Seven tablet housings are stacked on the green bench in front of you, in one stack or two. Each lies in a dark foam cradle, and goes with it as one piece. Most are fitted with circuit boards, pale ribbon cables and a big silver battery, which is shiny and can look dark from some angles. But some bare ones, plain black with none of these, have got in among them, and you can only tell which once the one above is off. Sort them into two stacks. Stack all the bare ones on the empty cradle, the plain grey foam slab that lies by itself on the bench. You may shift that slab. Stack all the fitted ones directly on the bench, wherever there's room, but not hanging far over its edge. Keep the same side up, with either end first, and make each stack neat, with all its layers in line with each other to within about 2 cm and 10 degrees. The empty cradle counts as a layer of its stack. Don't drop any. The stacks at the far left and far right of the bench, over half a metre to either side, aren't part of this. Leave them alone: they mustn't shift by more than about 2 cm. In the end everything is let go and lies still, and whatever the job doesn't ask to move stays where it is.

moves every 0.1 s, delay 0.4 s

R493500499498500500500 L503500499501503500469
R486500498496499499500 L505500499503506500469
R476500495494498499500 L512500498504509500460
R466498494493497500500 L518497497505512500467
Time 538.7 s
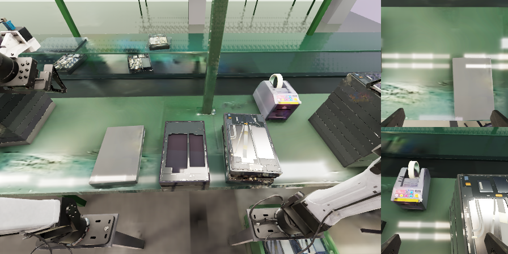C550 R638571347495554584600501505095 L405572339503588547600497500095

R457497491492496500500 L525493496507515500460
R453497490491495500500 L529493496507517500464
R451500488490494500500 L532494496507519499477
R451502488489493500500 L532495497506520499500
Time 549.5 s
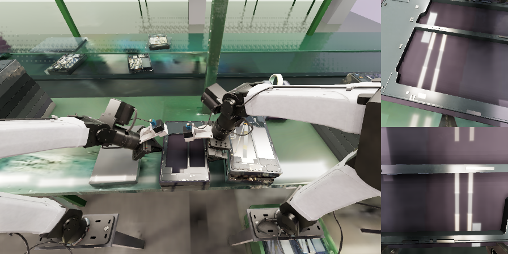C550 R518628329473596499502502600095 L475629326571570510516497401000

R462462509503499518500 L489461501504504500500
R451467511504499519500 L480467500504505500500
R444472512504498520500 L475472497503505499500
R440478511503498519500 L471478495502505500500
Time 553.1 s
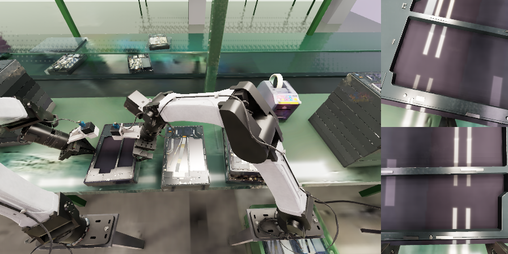C550 R453635334453588495495503600095 L411636328557582508523493403000

R524489507502502490500 L478483500499503513500
R514474507502501495500 L482472502501503510500
R506460507503500499500 L489463501502503506500
R506465508503501500500 L495470494499502503500
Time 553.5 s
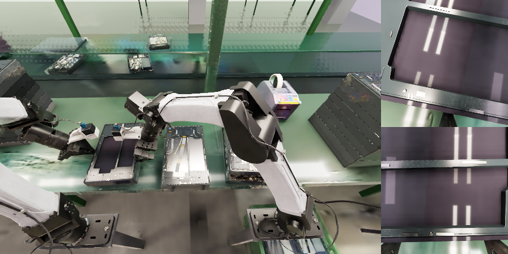C550 R455637333457590495496504600095 L408637328553585507522494403000

R510476508503501499500 L500481486495502501500
R514486506502501497500 L502490482493501500500
R514488506502501497500 L502493483493501500500
R513488506502501498500 L501493484494501500500
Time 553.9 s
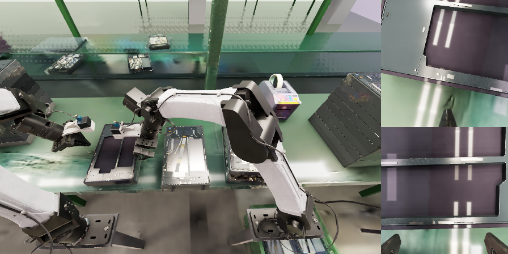C550 R455632334458591495497504600095 L403630334546588513521504402000

R512487507502501498500 L501493484494501500500
R510488506 L500493486495501501500
R508491506 L500494489496501501500
R505496506 L500497492496500500500
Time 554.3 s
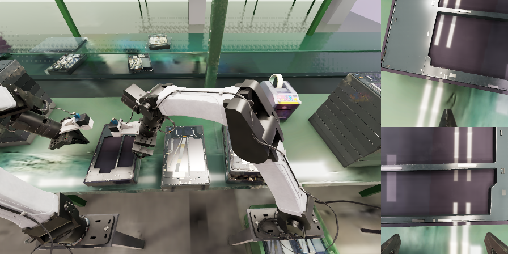C550 R455630334458591495497504600095 L403628334546588513521504402000

R502498505 L500500494497500500500
R500500503 L499501497
R498499501 L499501499
hold
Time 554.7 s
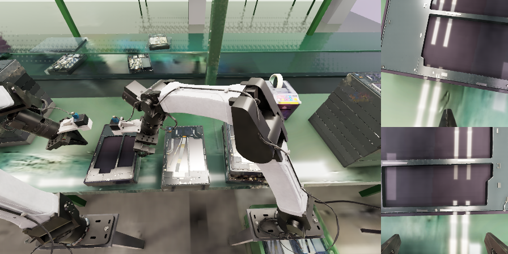C550 R458627334459591495497503600095 L404627331546588510519501402000

hold
hold
hold
hold
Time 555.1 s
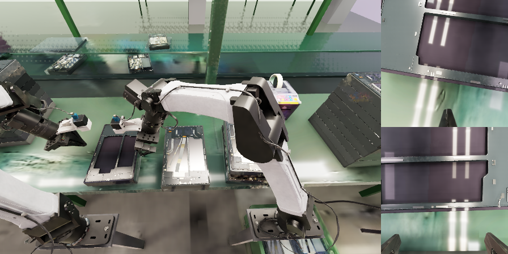C550 R458627335460591497497502600095 L404626330545589508519499402000

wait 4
R502499500500500500469 L503498500499502501531
R504496500500500500469 L505494499499505503531
R512493499500500500460 L515491498498508504540
R520490498500500501467 L524489496497510505533
R533490497500500501460 L535489494497510504540
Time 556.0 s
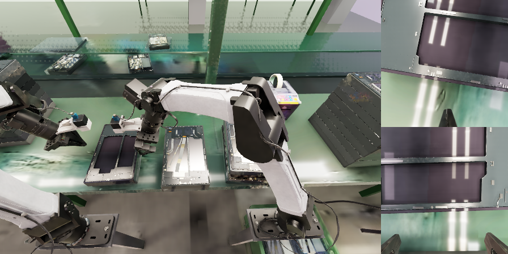C550 R458626335459591497497502600080 L404626330545589508519499402010

R539492497500500501464 L540489493498508504538
R540495497500500501477 L543492493498505503524
R538499496 L544496491498502501508
R537501495 L544499490497499500500
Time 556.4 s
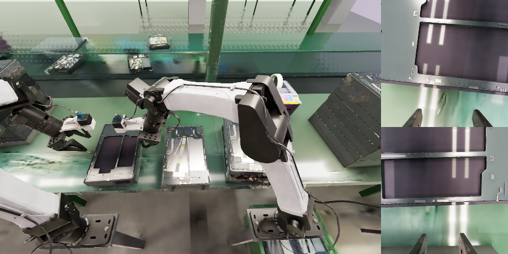C550 R463624334460591497498502600023 L409624331542591503509499400071

R538501494 L543500493498498500500
R538500494 L544499496499497499500
R539500493 L544499498500496499500
R539500493 L544499498500495498500
